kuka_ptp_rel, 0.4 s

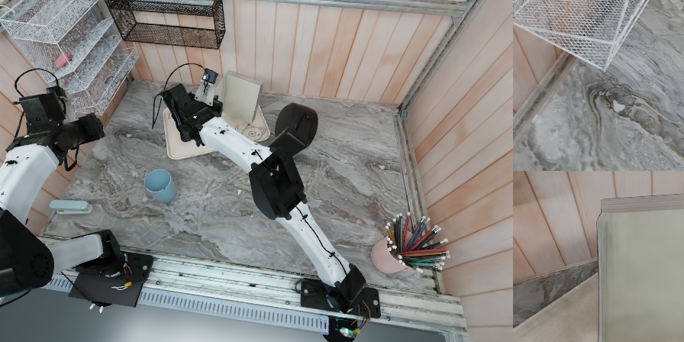R joints 53 146 137 -25 57 41, 489 113 195, 94 -13 -32, -21 -96 -20, 6. L joints 23 64 47 -20 -1 -5, 322 445 196, 72 33 -61, 45 -89 5, 65. Camera -109 -102 760, 53 7 -85, 14 -99 0

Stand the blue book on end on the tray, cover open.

R: PTP_REL {A1 0.36, A2 2.52, A3 -1.64, A4 3.08, A5 0.56, A6 -0.96}
R: GRIP(0.0)
L: GRIP(64.6)
